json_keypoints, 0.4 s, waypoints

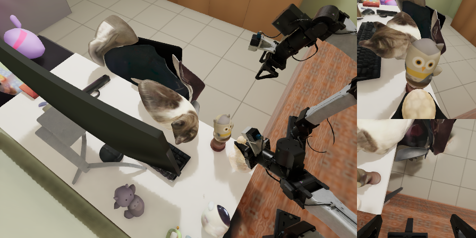R 273 -272 297, 43 1 -90, 2 -100 -1, 95. L 266 1 187, 78 -47 -41, -46 -88 13, 24. Camera 354 380 852, 20 -49 -85, -93 -37 0
{"right": {"points": [222.1, -273.7, 405.3, 272.3, -215.0, 297.0, 274.2, -329.6, 296.4]}, "left": {"points": [172.4, 57.8, 235.9, 255.9, -18.0, 189.5, 276.2, 20.6, 183.8]}}

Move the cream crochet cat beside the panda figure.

{"right": {"points": [222.1, -273.7, 405.3, 272.2, -214.9, 297.1, 274.2, -329.5, 296.5]}, "left": {"points": [168.3, 51.8, 196.3, 253.8, -16.3, 144.1, 268.6, 13.2, 140.5]}}
